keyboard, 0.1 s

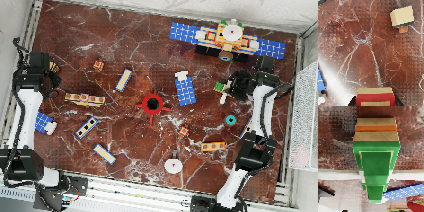R 268 1287 307, -46 87 20, -39 1 -92, 47. L -407 1221 293, -16 97 21, 63 -6 77, 30. Camera 1361, 0 98 17, 100 0 0

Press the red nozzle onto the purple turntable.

L> d24 r4 s2 q5 j1 x30
